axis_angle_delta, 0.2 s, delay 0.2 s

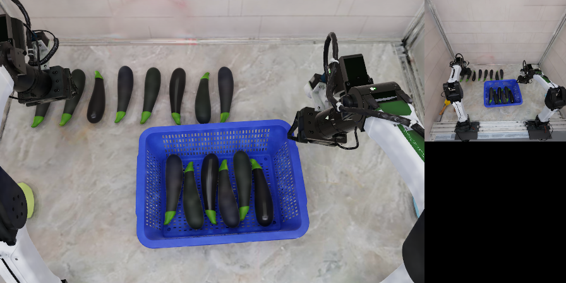R 368 -190 143, 19 38 -91, -4 93 37, 46. L 473 351 164, 36 -15 -92, -7 98 -18, 58. Camera 0 7 883, 43 0 -90, -1 -100 0

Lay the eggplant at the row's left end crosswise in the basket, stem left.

right position: 0.0 0.0 0.0; rotation: -0.41 -0.15 0.90 0.1; gripper: 4.5
left position: 7.5 10.1 -3.5; rotation: 0.89 -0.39 -0.25 11.2; gripper: 6.4
